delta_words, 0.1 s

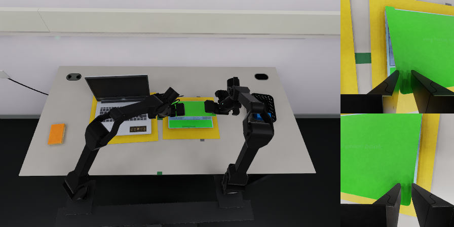R 259 892 525, -28 95 16, 96 27 7, 17. L 15 892 518, 26 89 37, 96 -27 -3, 17. Camera 1000, 2 86 50, 100 -2 0

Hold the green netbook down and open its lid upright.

R left 5 up 4 away 1 tipnear 1 tipleft 1 close 2 L right 6 up 7 tipnear 1 cw 1 tipright 1 close 3
